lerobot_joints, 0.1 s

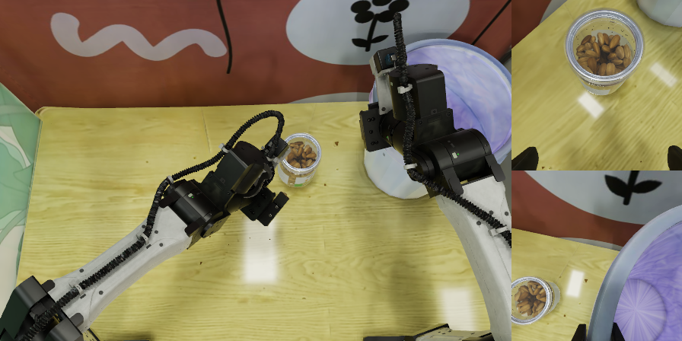R joints 17 90 96 -56 7 0, 401 -208 291, 65 7 -76, 22 -97 10, 17. L joints -45 99 76 -30 0 -1, 322 -15 158, 43 -44 -79, -70 -71 2, 94. Camera 64 4 981, 32 0 -95, -1 -100 0
{"right_j1.pos": 17.3, "right_j2.pos": 90.2, "right_j3.pos": 95.8, "right_j4.pos": -55.6, "right_j5.pos": 7.2, "right_j6.pos": 0.1, "right_grip.pos": 18, "left_j1.pos": -45.4, "left_j2.pos": 98.7, "left_j3.pos": 76.1, "left_j4.pos": -29.7, "left_j5.pos": 0.2, "left_j6.pos": -0.8, "left_grip.pos": 100}

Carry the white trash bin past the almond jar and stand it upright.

{"right_j1.pos": 17.0, "right_j2.pos": 89.4, "right_j3.pos": 93.2, "right_j4.pos": -52.6, "right_j5.pos": 8.3, "right_j6.pos": 0.0, "right_grip.pos": 0, "left_j1.pos": -45.9, "left_j2.pos": 98.9, "left_j3.pos": 77.8, "left_j4.pos": -28.5, "left_j5.pos": 0.1, "left_j6.pos": -0.1, "left_grip.pos": 100}
